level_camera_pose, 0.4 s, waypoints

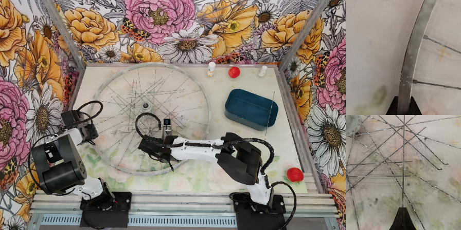R -22 870 378, 6 76 64, 100 -6 -2, 1. L -398 903 427, -11 88 46, 92 -9 39, 13. Camera 928, 0 86 51, 100 1 0
R495717344506576564600494498001 L401726357489588546592491539013

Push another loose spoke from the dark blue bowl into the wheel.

R494719345506577564600493498000 L401726357489588546592491539008
